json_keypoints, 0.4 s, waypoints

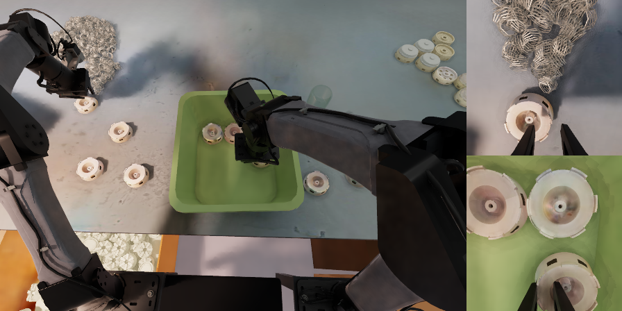R 330 -60 36, 25 1 -97, 5 -100 1, 18. L 515 450 49, 28 4 -96, 11 -99 -1, 30. Camera 63 -16 578, 43 2 -90, 3 -100 -1
{"right": {"points": [301.1, -60.7, 152.8, 329.5, -41.2, 36.4, 331.5, -78.7, 36.6]}, "left": {"points": [481.1, 444.7, 163.5, 517.9, 425.0, 48.3, 512.5, 474.3, 48.8]}}

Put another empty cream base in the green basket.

{"right": {"points": [302.5, -59.1, 154.5, 333.0, -45.0, 38.7, 334.5, -68.4, 38.6]}, "left": {"points": [482.5, 442.6, 165.3, 520.1, 424.0, 50.1, 514.2, 473.3, 50.9]}}
